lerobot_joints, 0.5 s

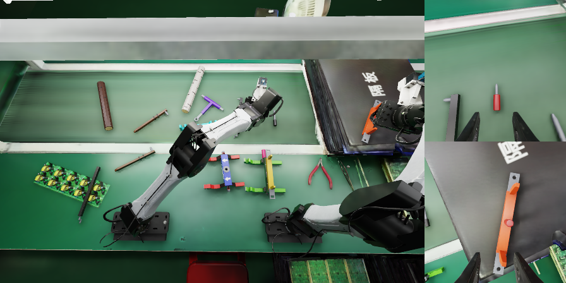R joints -41 89 90 -65 -9 -19, 293 -492 252, 44 -18 -88, -35 -94 2, 40. L joints -49 151 127 -21 -27 -26, 489 -174 53, 75 -17 -64, -21 -98 1, 38. Camera 3 5 773, 38 2 -92, 1 -100 -2
{"right_j1.pos": -41.0, "right_j2.pos": 88.6, "right_j3.pos": 90.4, "right_j4.pos": -64.8, "right_j5.pos": -9.0, "right_j6.pos": -19.1, "right_grip.pos": 42, "left_j1.pos": -49.0, "left_j2.pos": 151.1, "left_j3.pos": 126.5, "left_j4.pos": -21.0, "left_j5.pos": -27.2, "left_j6.pos": -25.9, "left_grip.pos": 41}

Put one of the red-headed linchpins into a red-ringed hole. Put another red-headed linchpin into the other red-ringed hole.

{"right_j1.pos": -42.9, "right_j2.pos": 93.5, "right_j3.pos": 95.1, "right_j4.pos": -64.6, "right_j5.pos": -10.4, "right_j6.pos": -20.0, "right_grip.pos": 42, "left_j1.pos": -49.0, "left_j2.pos": 151.1, "left_j3.pos": 126.5, "left_j4.pos": -21.0, "left_j5.pos": -27.2, "left_j6.pos": -25.9, "left_grip.pos": 41}
